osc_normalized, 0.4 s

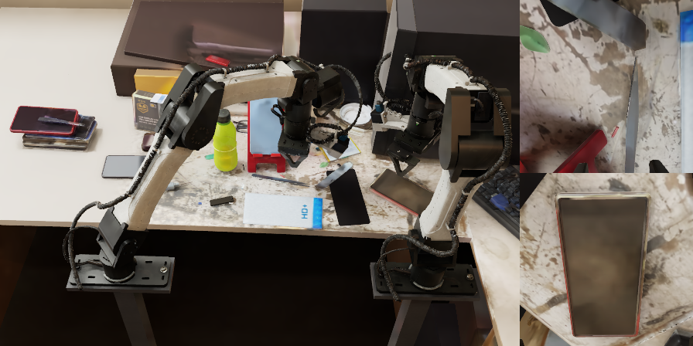R 246 -304 113, 1 0 -100, 79 -62 1, 93. L 281 -51 79, 7 -3 -100, -97 23 -8, 35. Camera -661 4 1019, 69 2 -73, 3 -100 0

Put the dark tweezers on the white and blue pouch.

[0.000, 0.000, 0.000, 0.000, 0.000, 0.000, -1.00, 0.003, 0.000, -0.003, 0.000, -0.008, 0.003, 0.27]
